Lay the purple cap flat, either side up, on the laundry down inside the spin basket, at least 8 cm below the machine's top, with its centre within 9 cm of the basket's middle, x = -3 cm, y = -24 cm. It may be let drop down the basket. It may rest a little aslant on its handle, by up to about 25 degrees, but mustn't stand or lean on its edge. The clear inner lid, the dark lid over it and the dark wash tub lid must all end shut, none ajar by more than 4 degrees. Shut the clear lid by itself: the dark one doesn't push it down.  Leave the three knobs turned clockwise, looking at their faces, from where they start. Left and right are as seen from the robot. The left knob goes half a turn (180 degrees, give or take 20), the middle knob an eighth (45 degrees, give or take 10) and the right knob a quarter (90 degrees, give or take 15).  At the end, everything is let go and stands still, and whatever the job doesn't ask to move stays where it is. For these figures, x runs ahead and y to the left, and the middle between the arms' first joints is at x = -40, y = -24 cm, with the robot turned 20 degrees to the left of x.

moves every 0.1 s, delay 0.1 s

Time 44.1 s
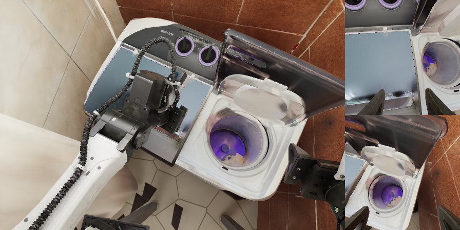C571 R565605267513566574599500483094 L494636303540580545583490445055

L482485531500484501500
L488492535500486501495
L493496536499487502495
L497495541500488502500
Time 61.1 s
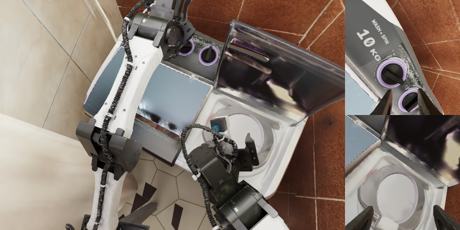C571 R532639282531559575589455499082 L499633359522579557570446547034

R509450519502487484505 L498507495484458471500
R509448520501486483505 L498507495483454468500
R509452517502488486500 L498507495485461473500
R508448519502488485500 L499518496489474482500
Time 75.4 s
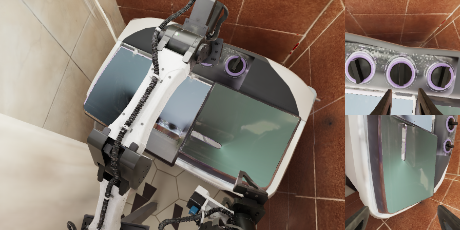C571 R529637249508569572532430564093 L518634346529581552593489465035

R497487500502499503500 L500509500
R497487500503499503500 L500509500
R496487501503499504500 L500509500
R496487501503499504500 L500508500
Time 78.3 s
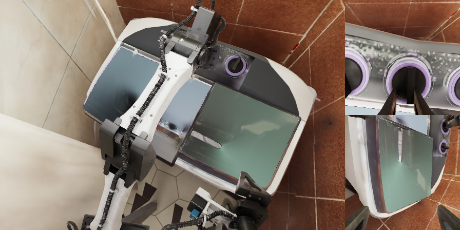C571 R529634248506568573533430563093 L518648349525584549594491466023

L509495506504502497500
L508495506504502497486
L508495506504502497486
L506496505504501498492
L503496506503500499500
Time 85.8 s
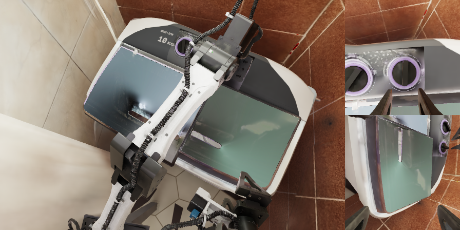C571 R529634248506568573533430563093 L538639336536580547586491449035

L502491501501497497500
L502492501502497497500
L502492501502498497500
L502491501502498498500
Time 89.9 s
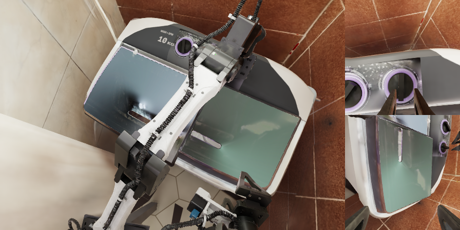C571 R529634248506568573533430563093 L542640340539576551584492447023

L499521501497500503500
L499507501499500501486
L499499501500500500486
L499499501500500500493
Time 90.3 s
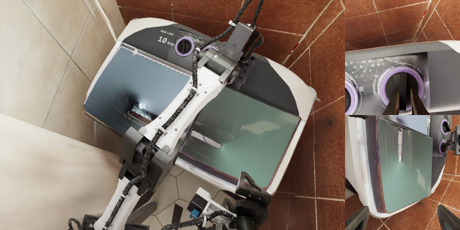C571 R529634248506568573533430563093 L541647340537579549585494447013

L502499499
L501499499
L501499499
L502499499509518511500
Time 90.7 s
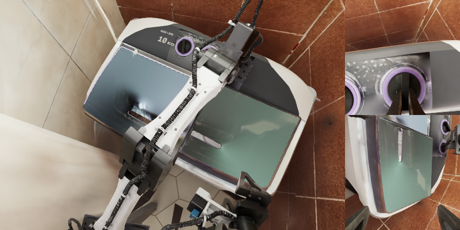C571 R529634248506568573533430563093 L541647340536579549585494447010

L501499499518536523500
L501499499526551533500
L501499500530560538500
L501499500532564541500
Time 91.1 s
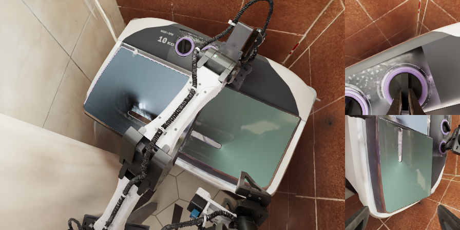C571 R529634248506568573533430563093 L541647340536579549564518425010

L501499499533566542500
L501499500534567543500
L501499500535568544500
L500500500526550533500
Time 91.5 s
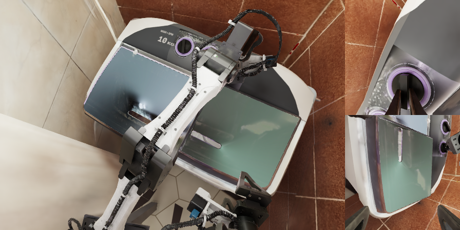C571 R529634248506568573533430563093 L541647340537579549497553415012

L500500501517532521500
L500499501510517511500
L500499501506510506500
L498488497504506504509
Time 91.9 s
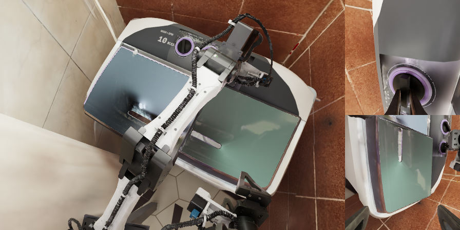C571 R529634248506568573533430563093 L541647340537579548460560431012

L496476494503504502509
L494467491502502501517
L491460487501500500511
L491461486500499500511
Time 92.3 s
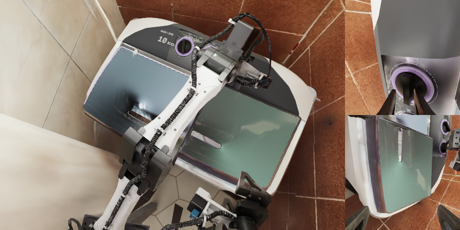C571 R529634248506568573533430563093 L541646340537579549455561435027

L490463486500499500505
L491464488
L492466490
L493468490
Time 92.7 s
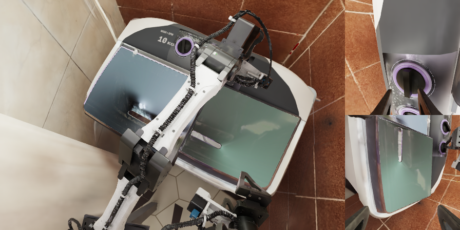C571 R529634248506568573533430563093 L540644339537580548455560434035

L493468491
L493469491
L493469491
L495470493
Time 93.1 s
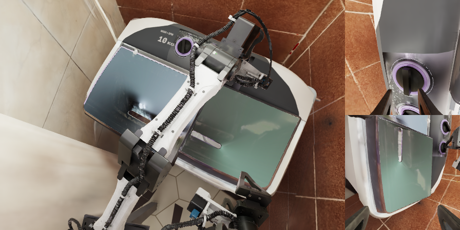C571 R529634248506568573533430563093 L540642338536580548454560434035

L496478495
L498491497
L499503499
L499508500
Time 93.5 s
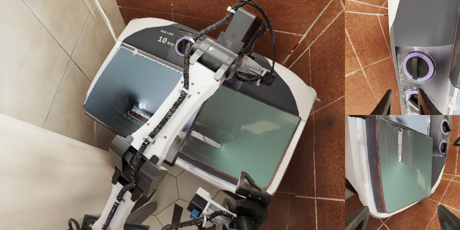C571 R529634248506568573533430563093 L539634337538578550456563436035

L500507501
L501506501
L501506501
L501506501
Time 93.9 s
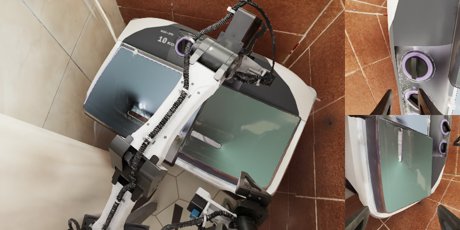C571 R529634248506568573533430563093 L539634337537578550456562435035

L501506501
L501506501
L501506501
L501506501
L501505501
L501505501
L501505501
L501505501
L501505501
L501505501
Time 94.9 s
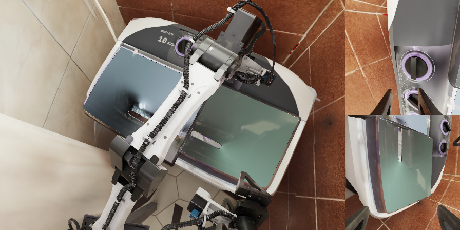C571 R529634248506568573533430563093 L538634337537578550456562435035

L501503501
hold
hold
L500498500
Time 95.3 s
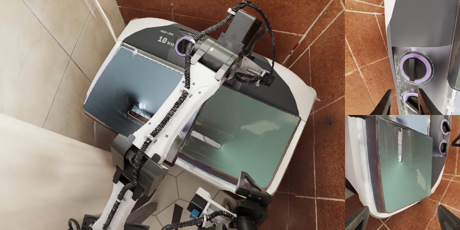C571 R529634248506568573533430563093 L539636337537579549456561435035

hold
L484486487500500500518
L469473474500500500518
L456457463501500499528
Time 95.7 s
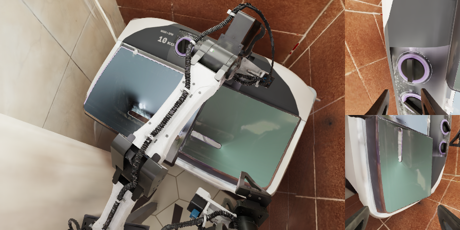C571 R529634248506568573533430563093 L537639335535581546454558433047

L468441477507500495519
L467429481510500492510
L478451490508501494500
L483477491503502498500
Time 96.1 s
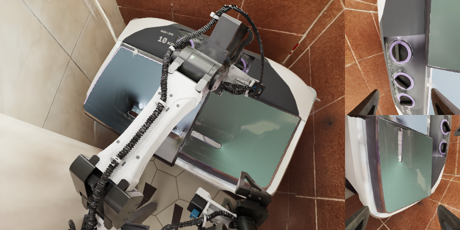C571 R529634248506568573533430563093 L527627326535580548456559433070

L493488496502502499500
L495494496501503499500
L495494496
L495494496
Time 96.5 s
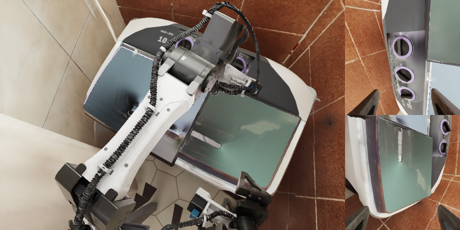C571 R529634248506568573533430563093 L525624325535580549456560433070

L496490496502502498500
L499486498503502497500
L501485499503501497500
L502490500502501498500
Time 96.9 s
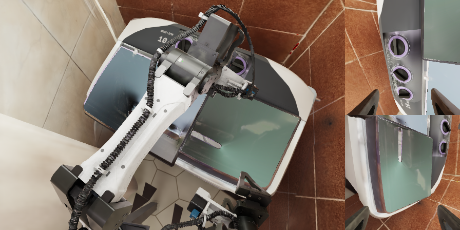C571 R529634248506568573533430563093 L523624324536580549455560434070

L501498501
hold
hold
hold
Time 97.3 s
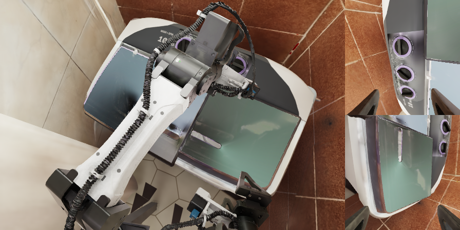C571 R529634248506568573533430563093 L524622324537579549456562435070

hold
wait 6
L500503500
L500503500
L500504500
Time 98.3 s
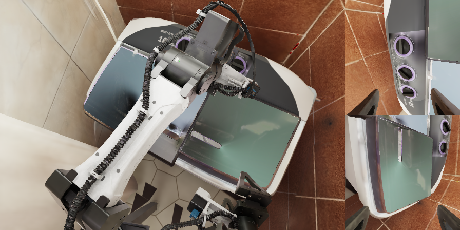C571 R529634248506568573533430563093 L524621324538578550456562435070

L500504500
L500504500
L500504500
L500504500
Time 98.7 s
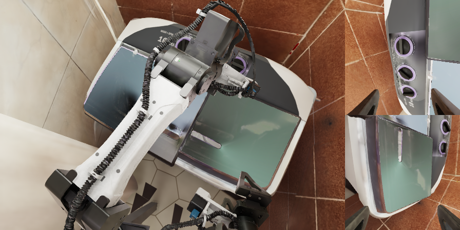C571 R529634248506568573533430563093 L524621324538578550456562436070

L500504500
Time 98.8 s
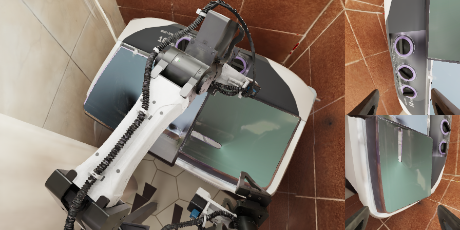C571 R529634248506568573533430563093 L524621324538578550456563436070

done
